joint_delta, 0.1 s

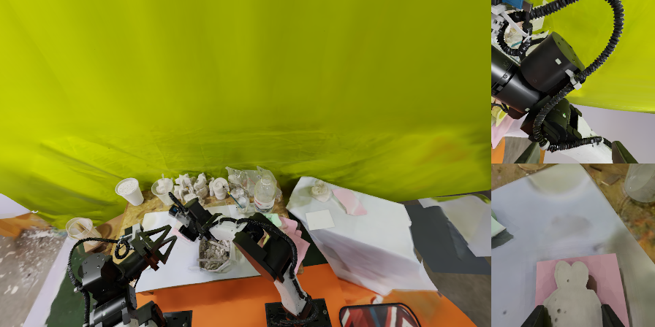R joints 48 116 69 1 -12 -10, 321 172 53, 30 65 -70, 89 -45 -3, 42. L joints 27 23 23 -11 71 -87, 204 154 260, 71 -70 -6, 13 4 99, 56. Camera -55 -58 862, 65 -4 -76, -7 -100 -1

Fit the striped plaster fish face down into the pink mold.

R505509491472497502490
